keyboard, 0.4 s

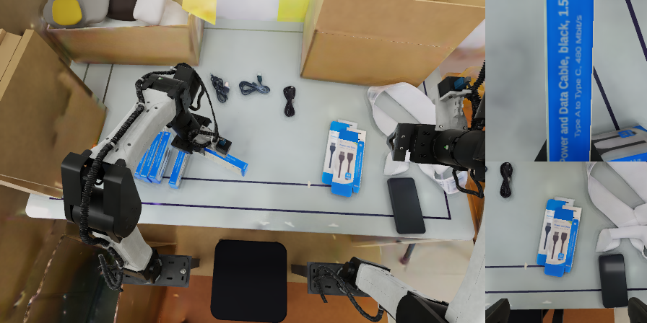R 346 502 215, 3 89 46, 100 0 -7, 94. L -105 705 282, 27 95 -14, -46 0 -89, 22. Camera 817, 0 94 33, 100 0 0

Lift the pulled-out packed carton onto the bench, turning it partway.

L> d2 f49 s1 k1 e1 x3
